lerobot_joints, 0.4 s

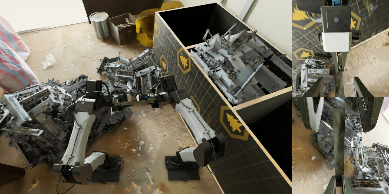R joints 23 77 75 -46 -45 -69, 264 8 284, 16 84 -52, 89 10 44, 11. L joints -7 64 74 -56 58 70, 232 60 340, 26 -89 -37, -89 -8 -44, 47. Camera -166 0 964, 56 -2 -83, -2 -100 1
{"right_j1.pos": 22.5, "right_j2.pos": 76.8, "right_j3.pos": 75.0, "right_j4.pos": -46.2, "right_j5.pos": -45.3, "right_j6.pos": -69.4, "right_grip.pos": 12, "left_j1.pos": -6.7, "left_j2.pos": 64.2, "left_j3.pos": 74.0, "left_j4.pos": -55.5, "left_j5.pos": 58.4, "left_j6.pos": 69.6, "left_grip.pos": 51}

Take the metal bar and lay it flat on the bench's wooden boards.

{"right_j1.pos": 22.5, "right_j2.pos": 76.8, "right_j3.pos": 75.0, "right_j4.pos": -46.2, "right_j5.pos": -45.3, "right_j6.pos": -69.4, "right_grip.pos": 0, "left_j1.pos": -7.2, "left_j2.pos": 63.3, "left_j3.pos": 72.8, "left_j4.pos": -54.2, "left_j5.pos": 56.9, "left_j6.pos": 68.1, "left_grip.pos": 4}
